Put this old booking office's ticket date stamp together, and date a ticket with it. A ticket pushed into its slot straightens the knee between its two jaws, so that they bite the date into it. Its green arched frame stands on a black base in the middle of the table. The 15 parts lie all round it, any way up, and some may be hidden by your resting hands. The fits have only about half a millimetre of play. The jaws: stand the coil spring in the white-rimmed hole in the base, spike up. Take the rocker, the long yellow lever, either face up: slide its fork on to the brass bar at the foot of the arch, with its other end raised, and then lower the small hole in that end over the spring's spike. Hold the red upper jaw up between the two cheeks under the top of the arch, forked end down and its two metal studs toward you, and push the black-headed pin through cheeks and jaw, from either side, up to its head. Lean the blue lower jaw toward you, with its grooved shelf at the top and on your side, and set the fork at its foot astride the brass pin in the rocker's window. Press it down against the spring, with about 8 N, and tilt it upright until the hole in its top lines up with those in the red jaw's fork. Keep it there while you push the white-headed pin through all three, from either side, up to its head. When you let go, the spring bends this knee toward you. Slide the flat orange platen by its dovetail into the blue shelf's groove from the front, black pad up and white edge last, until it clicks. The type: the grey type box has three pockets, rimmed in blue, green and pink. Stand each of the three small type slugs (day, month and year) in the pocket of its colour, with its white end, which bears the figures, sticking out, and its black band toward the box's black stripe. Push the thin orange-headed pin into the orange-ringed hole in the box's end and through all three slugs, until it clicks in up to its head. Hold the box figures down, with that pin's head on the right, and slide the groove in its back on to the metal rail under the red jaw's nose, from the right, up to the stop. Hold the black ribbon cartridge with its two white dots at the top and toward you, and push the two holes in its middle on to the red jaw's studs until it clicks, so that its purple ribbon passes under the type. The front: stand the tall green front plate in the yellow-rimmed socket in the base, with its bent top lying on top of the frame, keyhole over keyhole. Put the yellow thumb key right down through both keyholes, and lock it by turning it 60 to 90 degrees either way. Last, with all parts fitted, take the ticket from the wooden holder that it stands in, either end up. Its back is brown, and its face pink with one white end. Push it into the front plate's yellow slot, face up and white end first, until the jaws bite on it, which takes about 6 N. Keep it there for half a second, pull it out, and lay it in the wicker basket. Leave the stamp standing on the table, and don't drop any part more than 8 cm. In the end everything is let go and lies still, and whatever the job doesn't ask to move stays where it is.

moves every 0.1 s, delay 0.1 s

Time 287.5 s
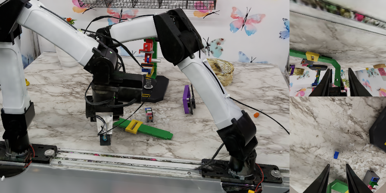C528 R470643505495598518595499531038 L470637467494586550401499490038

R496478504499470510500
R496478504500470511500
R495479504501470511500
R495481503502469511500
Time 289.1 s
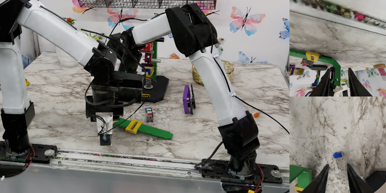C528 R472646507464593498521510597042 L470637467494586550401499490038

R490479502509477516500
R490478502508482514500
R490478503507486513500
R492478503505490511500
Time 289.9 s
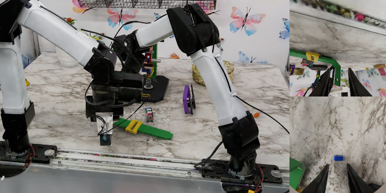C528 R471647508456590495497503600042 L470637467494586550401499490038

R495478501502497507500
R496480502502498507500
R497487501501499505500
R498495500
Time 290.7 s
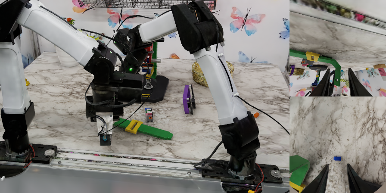C528 R469641508449586496494501600042 L470637467494586550401499490038

R501503500
R501503500
R501503500
R500503500
R501503500
R501503500
R500502499498503497500
R499500497497507496500
R499498498494513493500
R499495500493519491500
R497492500492522491500
R497495499492524490500
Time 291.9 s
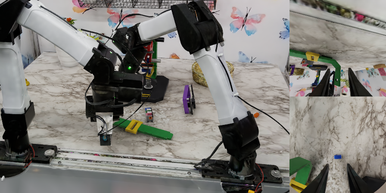C528 R470640508453588498505505600042 L470637467494586550401499490038

R499499498491526489500
R501501498492527489500
R501502499492528489500
R501502499493528490500
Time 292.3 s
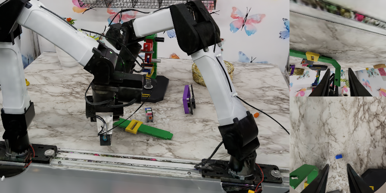C528 R469637508460592501528511595042 L470637467494586550401499490038

R500502500494528490500
R500502500495528490500
R500503500496528491500
R500504500497529491500
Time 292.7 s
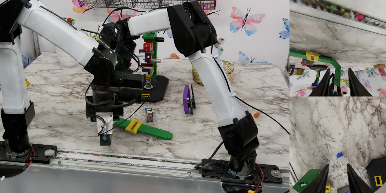C528 R468637507468595505551513585042 L470637467494586550401499490038

R501505500498529491500
R500505502499529492500
R500505502500529493500
R500505502501530493500
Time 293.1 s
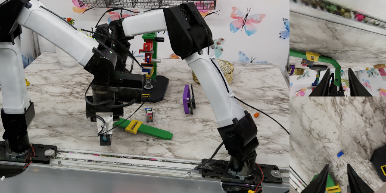C528 R468638506476597509572511569042 L470637467494586550401499490038

R500505503502530493500
R499506503502530494500
R500507503503530494500
R501508503504530494500
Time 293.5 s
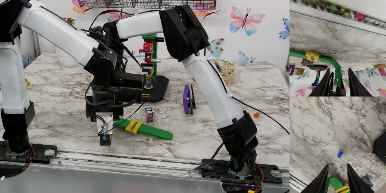C528 R467639506484598514587508548042 L470637467494586550401499490038

R502508504505530495500
R501508505506530496500
R502507505506527496500
R501507506507523497500
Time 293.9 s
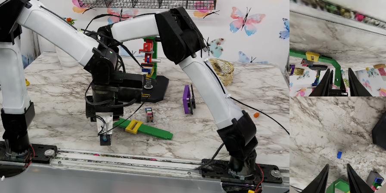C528 R467642505491598519597504524042 L470637467494586550401499490038

R501506506506518497500
R501506506506513497500
R501506505505509497500
R500504505504506497500
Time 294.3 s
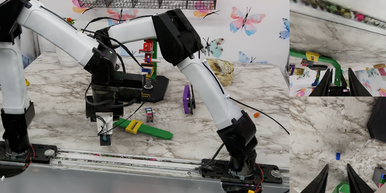C528 R468643505496597522600502508042 L470637467494586550401499490038

R500503505504504498500
R499503505504503498500
R499502504504502498500
R499502504504502498500
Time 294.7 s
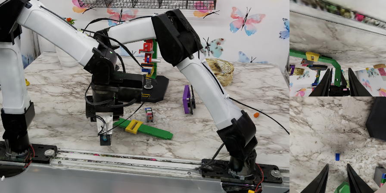C528 R468644506497597523600502506042 L470637467494586550401499490038

R499502504503501498500
R499501503
R499499503
R499497502
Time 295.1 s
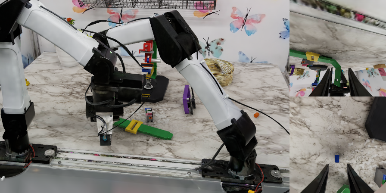C528 R468645506499597525600500504042 L470637467494586550401499490038

R499497501
hold
hold
hold
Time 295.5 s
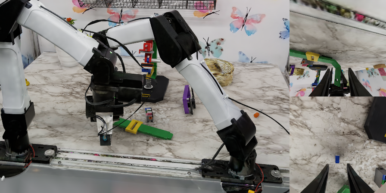C528 R468645507499597526600500504042 L470637467494586550401499490038

R500503500
R500506501500501500500
R501509503
R501512504
R503513504
R504514504
R504515504
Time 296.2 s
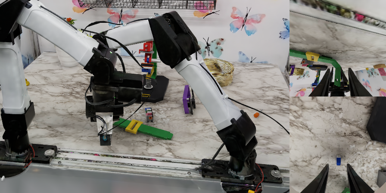C528 R467646508498596527600501504042 L470637467494586550401499490038

R504514502
R505515501
R506515501
R506514500
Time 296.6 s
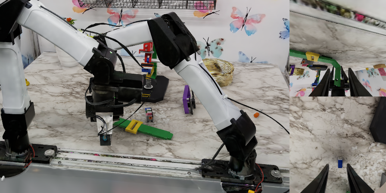C528 R466647508498596527600501504042 L470637467494586550401499490038

R507513500
R508512499
R508510499
R508510499
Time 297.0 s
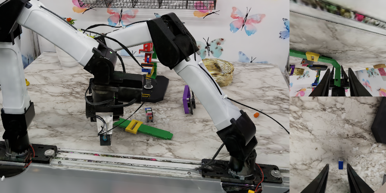C528 R466648508497596528600502504042 L470637467494586550401499490038

R507509499
R507508500
R505505501
R503503501
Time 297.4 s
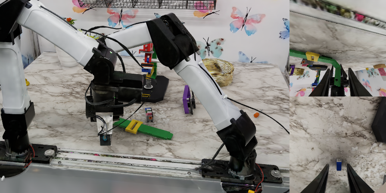C528 R467650508499596526600500504042 L470637467494586550401499490038

hold
hold
hold
hold
R499500499500499500460
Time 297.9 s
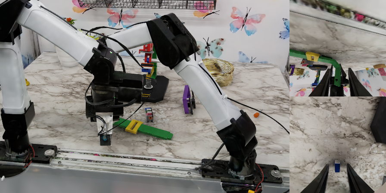C528 R468650508499596526600500503042 L470637467494586550401499490038

R499500499500500500460
R500500499500500500480
R500500499500500500491
R500500499500500500491
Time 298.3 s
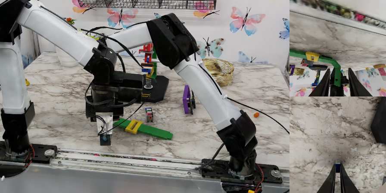C528 R468651509499596526600500504010 L470637467494586550401499490038

R500500499500500500491
R500496499
R500493499
R500484499
R500476499
R499471500
R498468502
R498473501
R499479501
